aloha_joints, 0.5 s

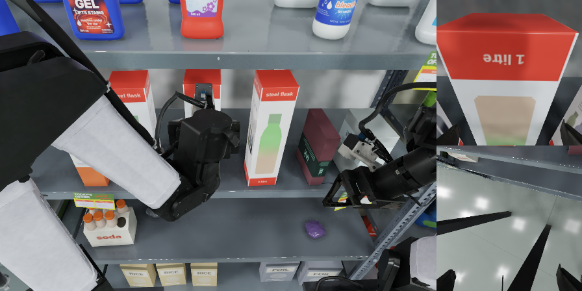R joints -25 77 35 -51 -30 -36, 191 -225 -257, 18 47 -86, 24 -87 -43, 91. L joints -46 90 23 52 -43 -10, 335 53 -162, 98 -3 -18, -3 -100 0, 91. Camera -127 48 200, 73 -4 -68, -4 -100 2
[-0.802, 1.565, 0.398, 0.910, -0.747, -0.174, 1.00, -0.431, 1.337, 0.606, -0.884, -0.520, -0.631, 0.99]

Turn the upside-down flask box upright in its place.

[-0.734, 1.835, 0.406, 1.314, -0.695, -0.065, 1.00, -0.431, 1.337, 0.606, -0.884, -0.520, -0.631, 1.00]
